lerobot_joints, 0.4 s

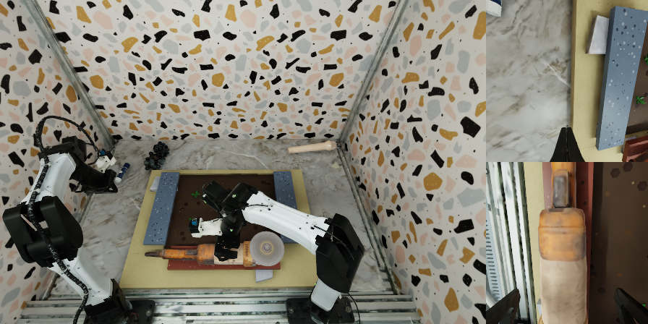R joints 53 97 81 -66 -15 -33, 165 -9 149, -13 26 -96, 99 -3 -14, 93. L joints 20 105 93 -72 17 18, 362 383 159, 19 -24 -95, 0 -97 25, 0. Camera -125 -61 897, 64 -2 -77, -2 -100 1
{"right_j1.pos": 53.1, "right_j2.pos": 96.6, "right_j3.pos": 80.9, "right_j4.pos": -66.1, "right_j5.pos": -15.0, "right_j6.pos": -32.7, "right_grip.pos": 98, "left_j1.pos": 19.7, "left_j2.pos": 105.0, "left_j3.pos": 93.4, "left_j4.pos": -72.1, "left_j5.pos": 17.1, "left_j6.pos": 17.5, "left_grip.pos": 0}

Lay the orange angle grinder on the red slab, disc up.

{"right_j1.pos": 52.2, "right_j2.pos": 98.2, "right_j3.pos": 95.2, "right_j4.pos": -79.7, "right_j5.pos": -15.2, "right_j6.pos": -34.1, "right_grip.pos": 100, "left_j1.pos": 19.7, "left_j2.pos": 105.0, "left_j3.pos": 93.4, "left_j4.pos": -72.1, "left_j5.pos": 17.1, "left_j6.pos": 17.5, "left_grip.pos": 0}
